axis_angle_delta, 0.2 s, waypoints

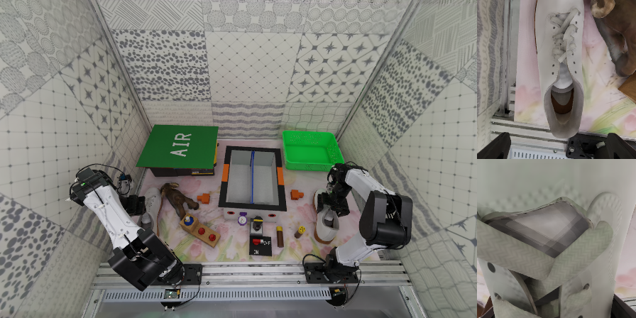R 221 -339 73, -23 7 -97, -29 -96 0, 75. L 173 460 200, 18 2 -98, 14 -99 0, 85. Camera -132 80 886, 63 -2 -77, -1 -100 2

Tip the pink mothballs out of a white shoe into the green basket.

right position: 0.5 0.0 -1.3; rotation: 0.00 -1.00 0.02 1.0; gripper: 3.6
left position: 0.0 0.0 0.0; rotation: -0.95 -0.24 -0.20 0.1; gripper: 8.5
